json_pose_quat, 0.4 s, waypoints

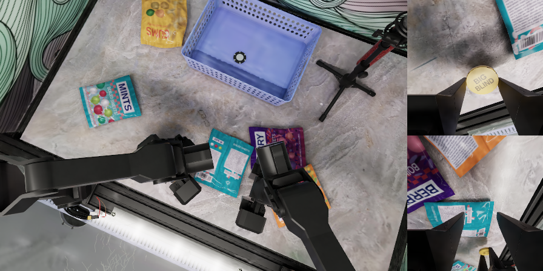R 184 -108 75, -4 24 -97, -100 -5 3, 48. L 145 97 41, -2 2 -100, -43 -90 -1, 44. Camera 148 -1 761, 17 8 -98, 40 -92 0
{"right": {"position": [0.184, -0.108, 0.075], "rotation": [0.075, -0.717, 0.686, 0.098], "gripper": 0.048}, "left": {"position": [0.145, 0.097, 0.041], "rotation": [0.008, -0.975, 0.221, 0.014], "gripper": 0.044}}

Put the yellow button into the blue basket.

{"right": {"gripper": 0.049}, "left": {"position": [0.166, 0.092, 0.086], "rotation": [0.005, -0.976, 0.217, 0.011], "gripper": 0.000}}
